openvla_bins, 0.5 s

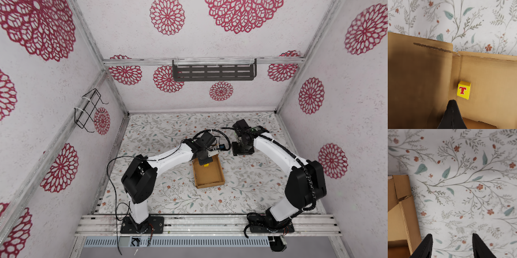R 243 127 868, 1 43 90, 100 -7 2, 48. L 74 149 883, 32 28 90, 26 89 -37, 0. Camera 891, -2 -63 -78

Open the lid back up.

128 128 128 128 128 128 137 125 112 136 128 128 128 0
